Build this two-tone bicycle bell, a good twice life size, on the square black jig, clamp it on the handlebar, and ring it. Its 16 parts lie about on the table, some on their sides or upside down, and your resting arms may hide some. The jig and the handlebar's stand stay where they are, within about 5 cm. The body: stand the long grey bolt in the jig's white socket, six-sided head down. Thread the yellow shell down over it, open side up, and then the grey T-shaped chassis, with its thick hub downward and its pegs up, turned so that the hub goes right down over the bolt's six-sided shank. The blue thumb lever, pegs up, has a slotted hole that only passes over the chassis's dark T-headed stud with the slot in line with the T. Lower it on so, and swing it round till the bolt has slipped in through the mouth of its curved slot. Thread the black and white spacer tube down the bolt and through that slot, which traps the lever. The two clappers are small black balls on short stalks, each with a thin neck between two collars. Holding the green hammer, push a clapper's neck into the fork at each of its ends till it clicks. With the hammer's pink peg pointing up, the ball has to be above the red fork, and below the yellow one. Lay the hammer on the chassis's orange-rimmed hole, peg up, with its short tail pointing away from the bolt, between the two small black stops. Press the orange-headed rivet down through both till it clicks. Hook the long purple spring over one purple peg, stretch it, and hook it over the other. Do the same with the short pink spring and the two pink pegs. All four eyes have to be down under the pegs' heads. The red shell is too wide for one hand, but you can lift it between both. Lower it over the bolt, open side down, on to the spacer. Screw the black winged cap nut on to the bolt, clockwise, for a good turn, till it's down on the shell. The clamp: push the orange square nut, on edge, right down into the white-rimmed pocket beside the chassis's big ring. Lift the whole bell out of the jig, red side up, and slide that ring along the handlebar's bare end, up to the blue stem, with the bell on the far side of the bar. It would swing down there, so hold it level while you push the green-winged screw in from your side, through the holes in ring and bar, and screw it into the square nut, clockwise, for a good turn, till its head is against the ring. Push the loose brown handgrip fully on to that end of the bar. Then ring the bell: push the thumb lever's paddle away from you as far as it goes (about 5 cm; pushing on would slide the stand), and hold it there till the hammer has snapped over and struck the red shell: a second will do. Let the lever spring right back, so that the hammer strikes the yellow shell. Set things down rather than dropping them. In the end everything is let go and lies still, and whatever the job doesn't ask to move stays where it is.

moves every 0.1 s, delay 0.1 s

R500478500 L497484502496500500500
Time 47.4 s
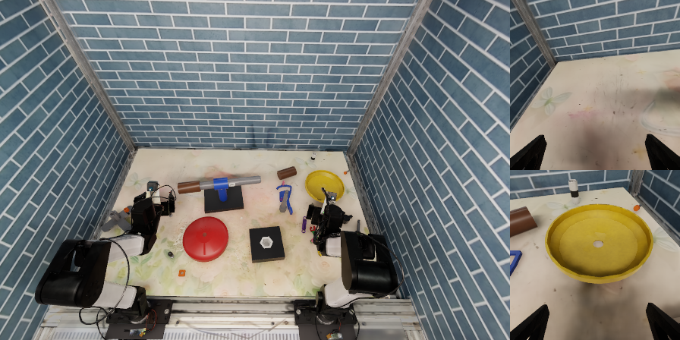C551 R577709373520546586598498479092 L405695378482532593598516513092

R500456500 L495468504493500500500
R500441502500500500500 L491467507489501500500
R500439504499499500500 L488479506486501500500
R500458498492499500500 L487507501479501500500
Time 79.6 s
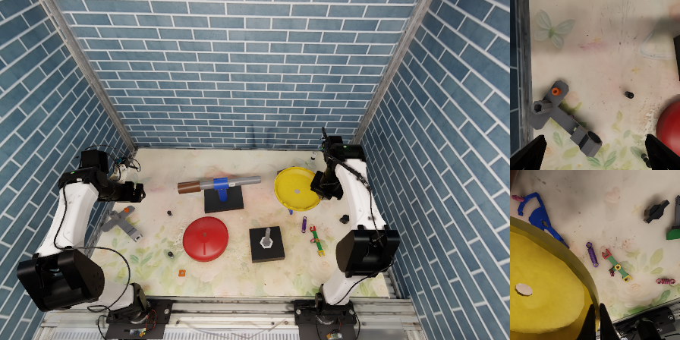C551 R560670359502599510590503457003 L391676362500592540600500500092

R472494473500479500498
R465495469501475500498
R463495468502473500498
R467502470499474499498
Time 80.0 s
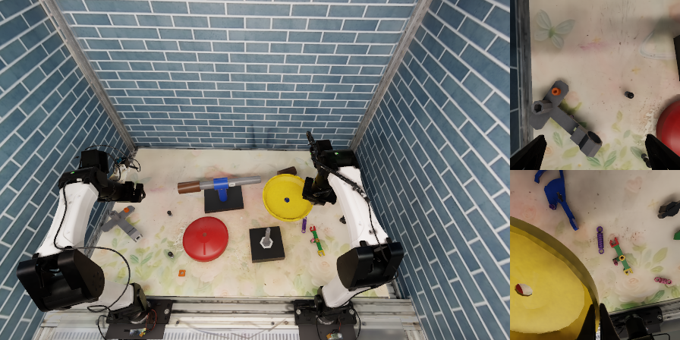C551 R552667352500599513597503475003 L391676362500592540600500500092

R471507474496477499498
R478510481494482498498
R482512484493486498498
R485512485493488498498
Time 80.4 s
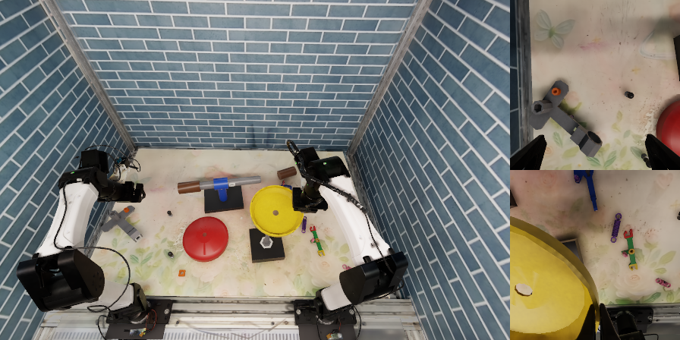C551 R543667345498599512600502497003 L391676362500592540600500500092

R487513485492489498498
R489512487492491498498
R491512489493492498498
R493511491493494498498
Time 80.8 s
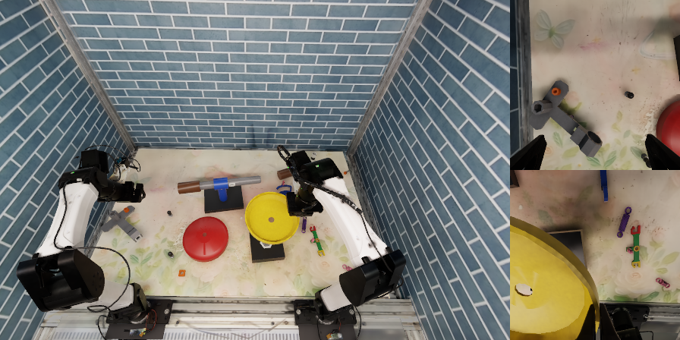C551 R539668342499600508600501507003 L391676362500592540600500500092

R494514492493495498498
R495516493494496498498
R495518494494496498498
R495517496495496499498
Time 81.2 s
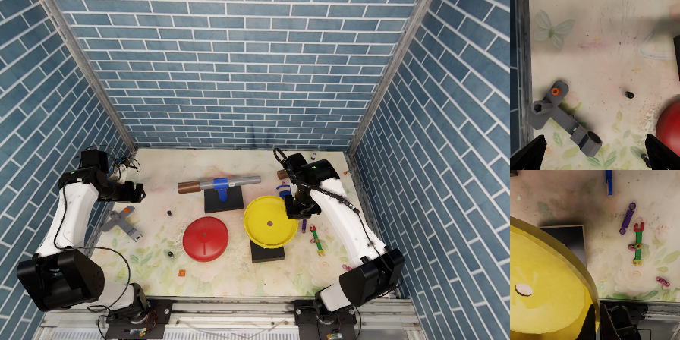C551 R538670340500600506600500510003 L391676362500592540600500500092

R495512499496497500498
R496510500497497500498
R496508500497498500498
R496508499497498500498
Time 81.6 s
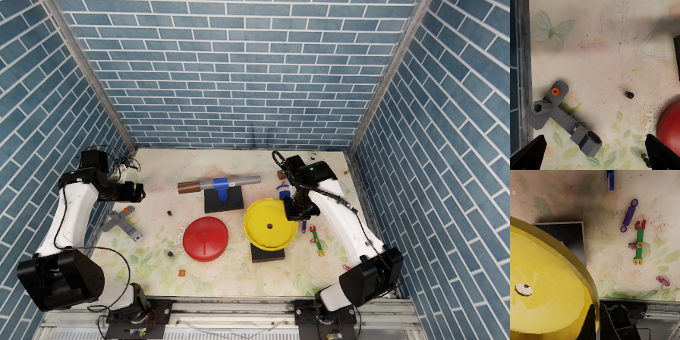C551 R538671340500600504599499511003 L391676362500592540600500500092

R496508499497498500498
R496508499497498500498
R496508499497498500498
R496506499
R498503500
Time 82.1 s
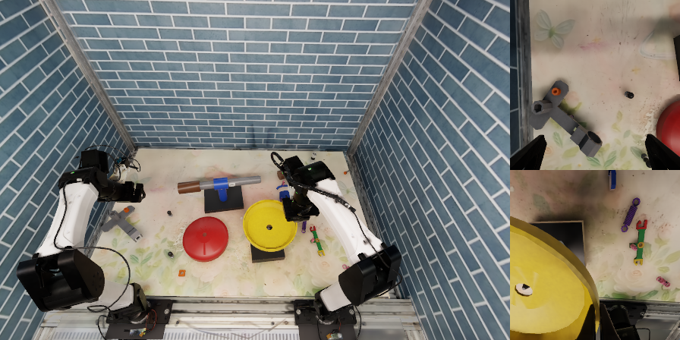C551 R538673340501600503599499512003 L391676362500592540600500500092

hold
hold
hold
R498500498
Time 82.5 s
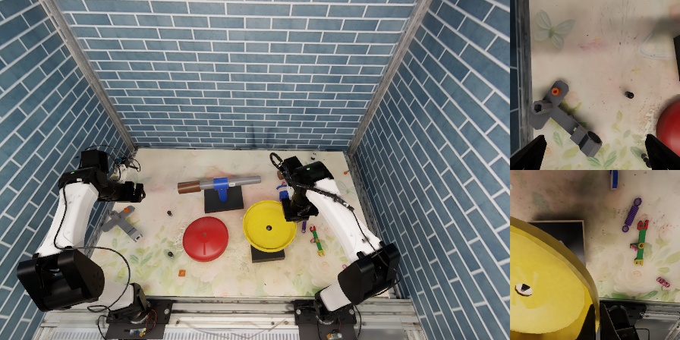C551 R537673340501600502599499513003 L391676362500592540600500500092

R498501498
R498501498
R498500498
R499500498
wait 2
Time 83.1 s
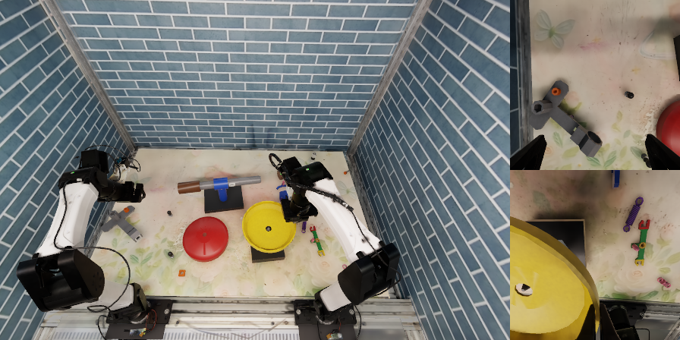C551 R537674339501600502599499514003 L391676362500592540600500500092

hold
hold
hold
R500501500
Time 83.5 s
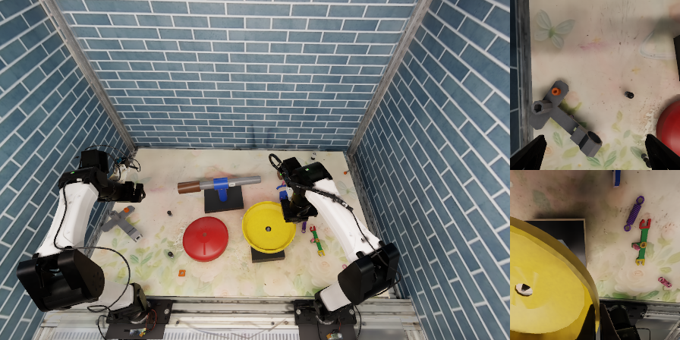C551 R537674339501600501599499513003 L391676362500592540600500500092

R500504500
R500506500
R500507500
R500505500
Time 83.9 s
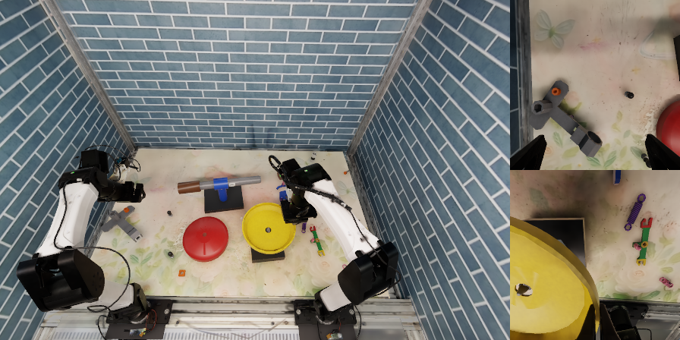C551 R537677339502600500599498513003 L391676362500592540600500500092

R500504501
R500504501
R500503501
R500504501
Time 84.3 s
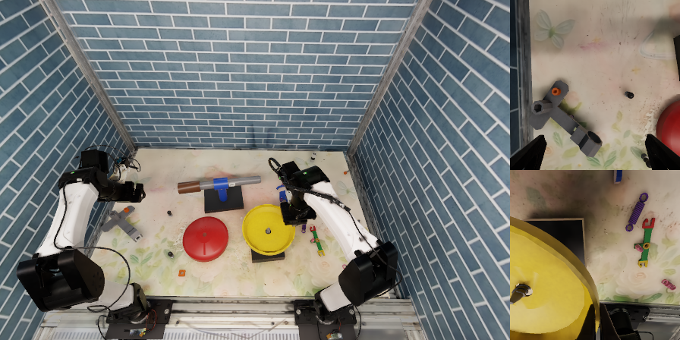C551 R537679339501600500599499513003 L391676362500592540600500500092

R500504501
R500504500
hold
hold
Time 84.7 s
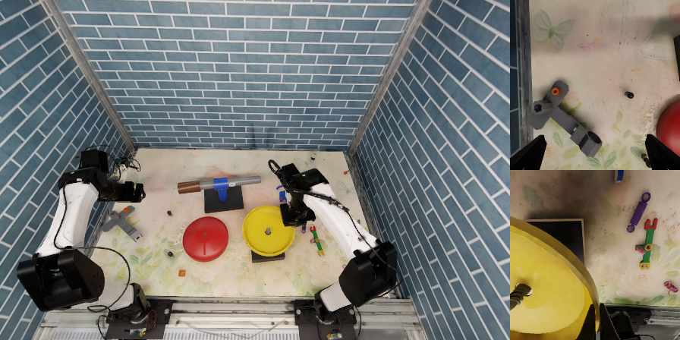C551 R537681339501600500599499513003 L391676362500592540600500500092

R500497500
R500497500
R500498500
hold
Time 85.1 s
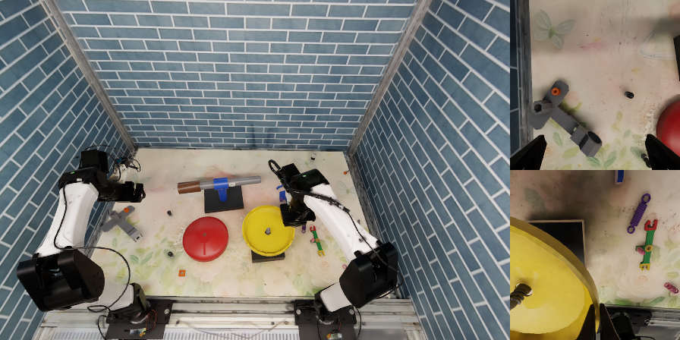C551 R537681339501600502599499513003 L391676362500592540600500500092

hold
hold
R500512500
R500524500
R500534500
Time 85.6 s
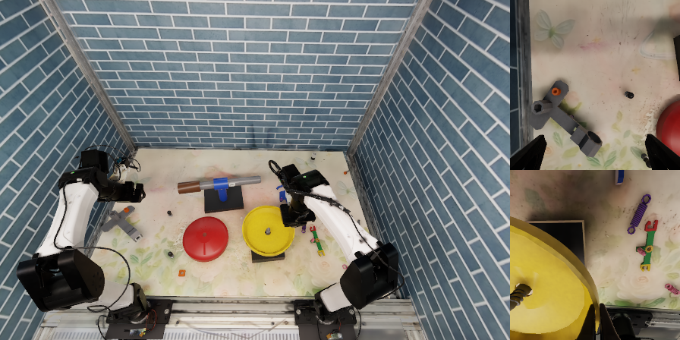C551 R537683339501600502599499513003 L391676362500592540600500500092

R500536502
R500534502
R499529502
R499523502
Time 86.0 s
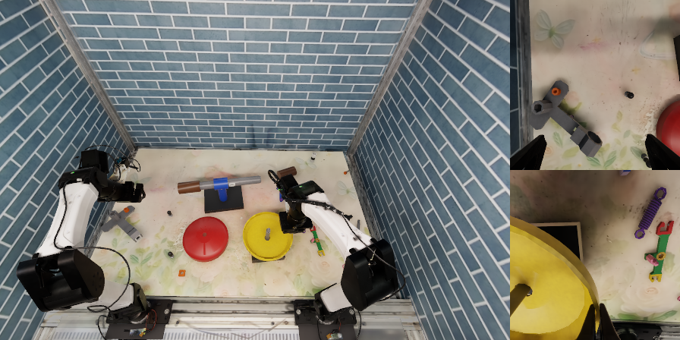C551 R537694339501600502599499511003 L391676362500592540600500500092

R500516500
R500513500
R500513500
R500514500
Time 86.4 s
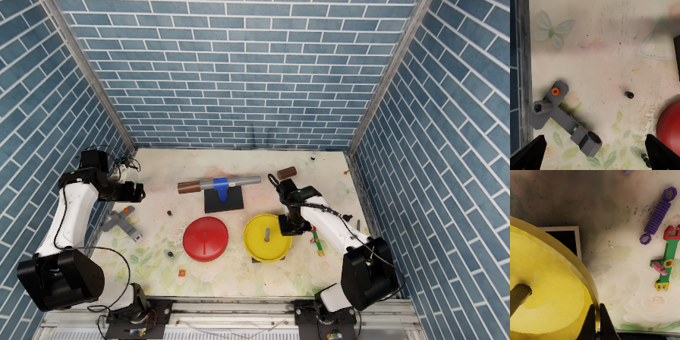C551 R537699339501600503599499511003 L391676362500592540600500500092

R500513500
R500513500
R500513500
R500514500
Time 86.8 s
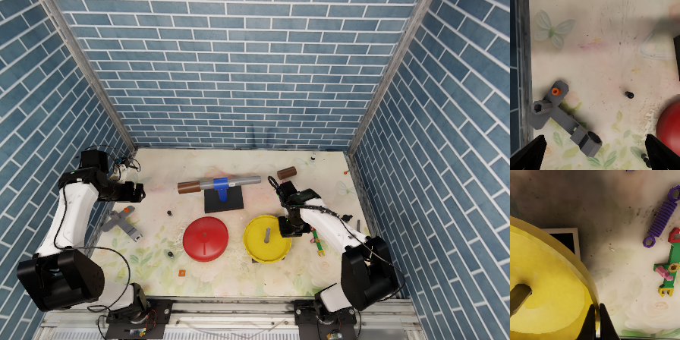C551 R537702339500600504599499511003 L391676362500592540600500500092

R500511500497498499498
R500509500497499499498
R500507500497499499498
R500506499
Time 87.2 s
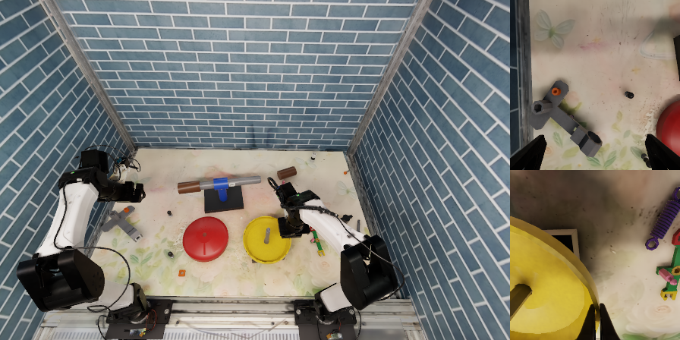C551 R537703339500600504599499511003 L391676362500592540600500500092

R500506499
R500506499
R500505499
R501503499
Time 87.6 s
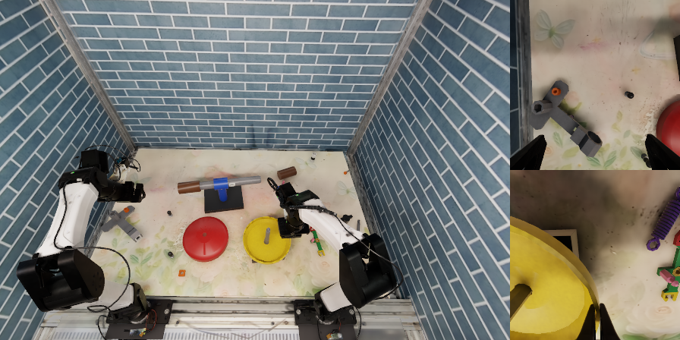C551 R537705339501600502599499512003 L391676362500592540600500500092

hold
hold
hold
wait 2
R501501498
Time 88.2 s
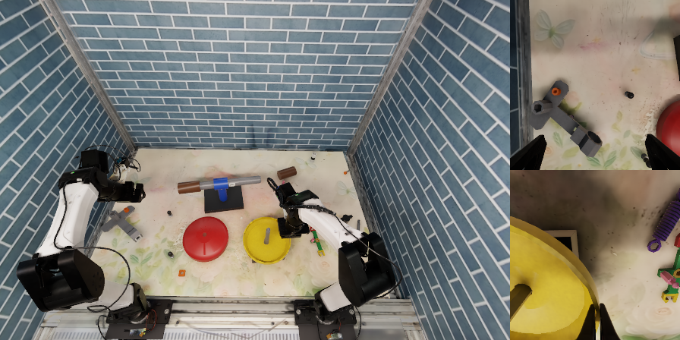C551 R537705339501600503599499512003 L391676362500592540600500500092

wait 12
R500501499499500500514
R500501499499500500512
R500500500500500500508
R500498504503500500500
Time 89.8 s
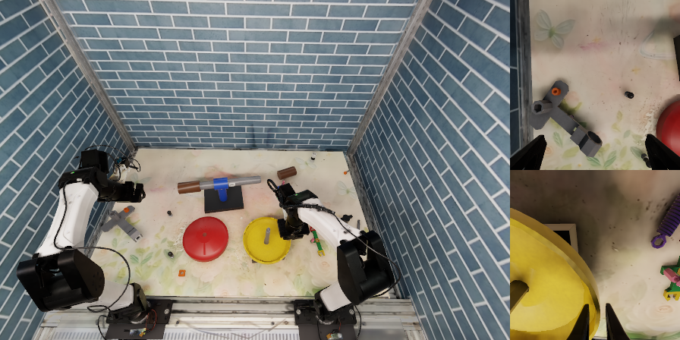C551 R537706337501600498599499513015 L391676362500592540600500500092

R500497507504501500500
R499497507504501500500
R499497506504501500500
R499497506504501501500
R499497506504500501500
R499497504
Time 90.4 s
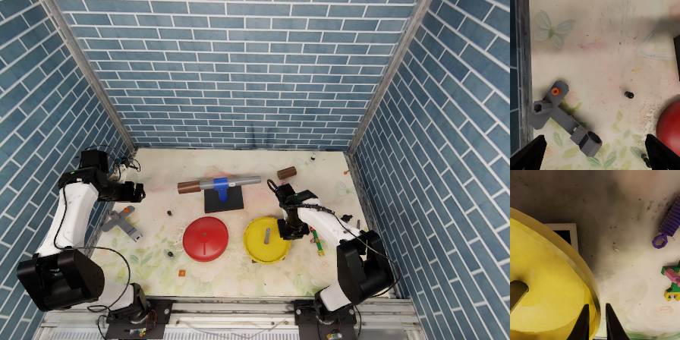C551 R537706338500600499599500513015 L391676362500592540600500500092

R500497502
R501499501
hold
hold
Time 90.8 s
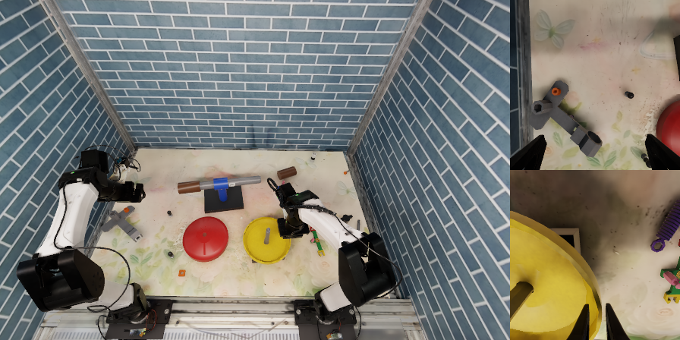C551 R537705339499600502599500513015 L391676362500592540600500500092

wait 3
R500492500 L497508496498493499493
R500484500 L494516491495485498493
R500476500 L491524487492478496489
R499469502 L489527485491475496493
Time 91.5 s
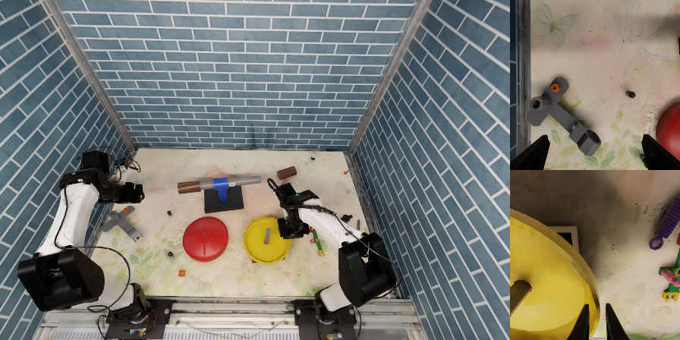C551 R537704339500600501599500513015 L390678361499593537600499506084

R499477501 L488527485492473496490
R501487498 L487529485491472496493
R502495496 L486530485491471496489
R501496498 L486530486490471496492
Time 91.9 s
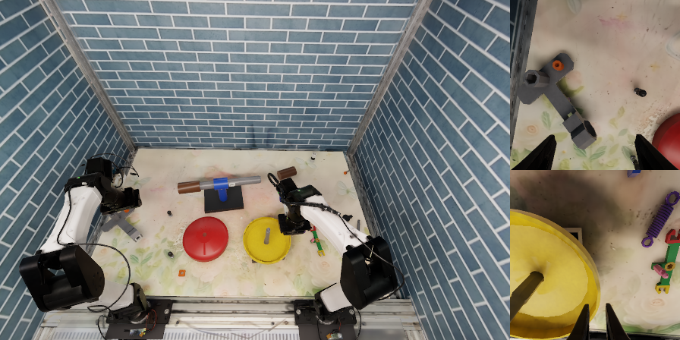C551 R537698339500600503599500513015 L388685356495596528595496530071

R500496499 L487532485490471496491
R500496499 L487533484489471496495
R499496500 L488531484490472496494
R499497501 L489528485491475497500
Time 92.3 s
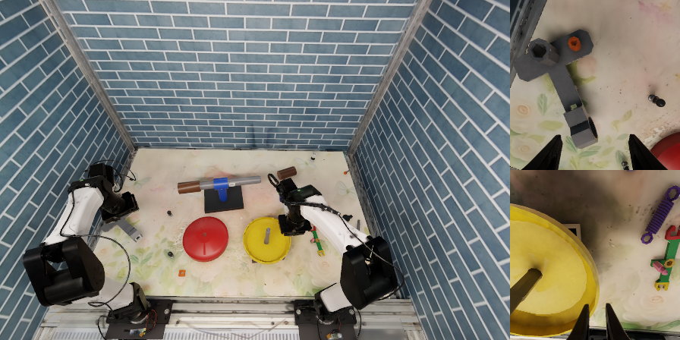C551 R537698339500600501599500513015 L385693351493598518584496554061

R499498502 L491524487492479498500
L494517490493485499500
L495515491494487499500
L495515491494488499500
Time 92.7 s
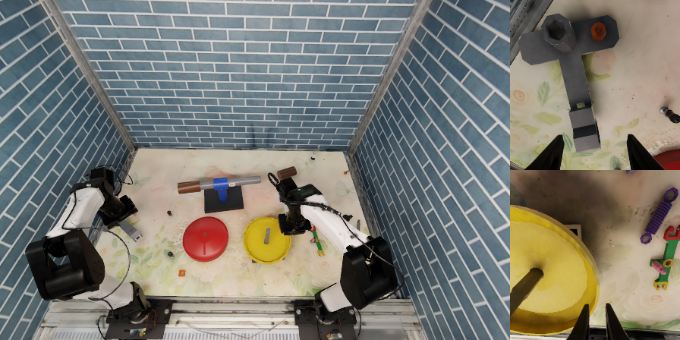C551 R537697339500600502599500513015 L383698349493599512573497568058

L495516489493489499500
L495517489493489498500
L496517488493490498500
L496516488493490498500
